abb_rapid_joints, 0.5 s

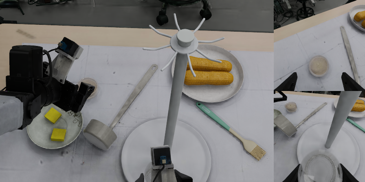R joints 71 62 23 -19 47 47, 190 -55 88, 80 12 -58, 15 -99 1, 65. L joints -3 95 47 6 21 17, 418 145 84, 66 -40 -63, -51 -86 1, 81. Camera -74 -21 818, 54 3 -84, 5 -100 0
T_ROB_R: MoveAbsJ [71.1,61.9,23.3,-18.7,46.6,47.4], vmax, fine, tool0;
T_ROB_R: g_MoveTo 64.8;
T_ROB_L: MoveAbsJ [-3.4,95.2,46.9,5.5,21.1,17.5], vmax, fine, tool0;
T_ROB_L: g_MoveTo 80.9;

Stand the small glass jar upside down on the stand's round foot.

T_ROB_R: MoveAbsJ [64.9,67.6,22.3,-4.3,41.6,40.5], vmax, fine, tool0;
T_ROB_R: g_MoveTo 61.9;
T_ROB_L: MoveAbsJ [-3.8,97.3,47.0,8.7,20.8,17.3], vmax, fine, tool0;
T_ROB_L: g_MoveTo 76.0;
